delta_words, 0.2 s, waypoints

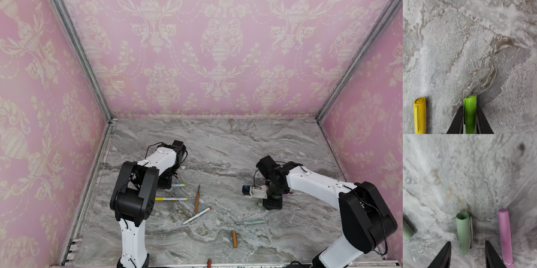R 287 866 346, 2 100 -1, 21 0 98, 37. L -167 871 427, -40 92 0, -2 0 100, 13. Camera 891, 1 78 63, 100 -2 0

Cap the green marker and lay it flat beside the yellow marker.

R left 4 down 20 near 2 tipaway 1 ccw 1 tipleft 1 open 1 L left 2 down 6 near 2 tipleft 1 close 5
